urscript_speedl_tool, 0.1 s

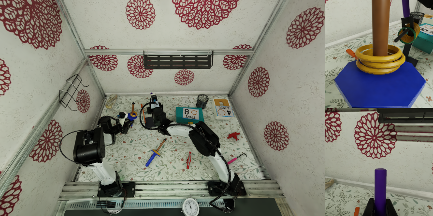R -67 658 617, -25 -5 97, 97 0 25, 12. L -214 770 523, 65 25 72, 74 -1 -67, 19. Camera 885, 0 77 64, 100 0 0

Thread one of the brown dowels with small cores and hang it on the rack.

speedl(in_tool([-0.020, -0.018, -0.009, 0.00, 0.00, 0.00]), a=5) # right
rq_move(255) # right
speedl(in_tool([0.000, 0.000, 0.000, 0.00, 0.00, 0.00]), a=5) # left
rq_move(255) # left
